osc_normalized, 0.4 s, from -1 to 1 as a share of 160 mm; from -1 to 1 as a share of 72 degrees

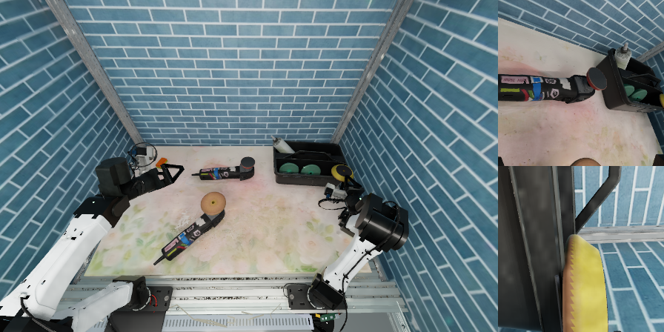R 428 -514 124, 100 -6 0, 0 0 100, 30. L 348 203 280, 75 -55 -38, -21 -74 64, 92. Camera -55 -56 798, 64 -2 -77, -1 -100 1

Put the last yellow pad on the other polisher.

[0.000, 0.000, -0.002, 0.000, 0.000, 0.000, 0.67, 0.000, 0.000, 0.000, 0.000, 0.000, 0.000, -1.00]
